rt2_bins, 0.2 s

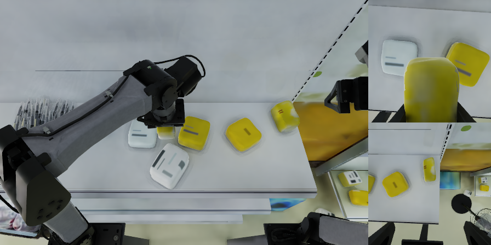R 275 -350 297, 43 3 -90, 2 -100 -2, 92. L 299 83 163, 26 2 -97, 7 -100 -1, 47. Camera -17 31 715, 49 0 -87, 0 -100 0

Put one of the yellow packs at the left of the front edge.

0 128 128 128 128 128 128 0 121 145 130 129 128 127 246
